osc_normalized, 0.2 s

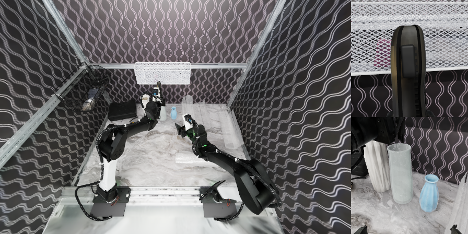R 376 -99 210, 85 50 -16, 50 -87 -1, 75. L 574 53 288, 98 -9 19, -9 -100 -1, 29. Camera -55 -60 800, 63 0 -78, 0 -100 0

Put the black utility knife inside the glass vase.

[0.000, 0.000, 0.000, 0.000, 0.000, 0.000, -0.62, 0.000, 0.003, -0.080, 0.000, 0.000, 0.000, 1.00]
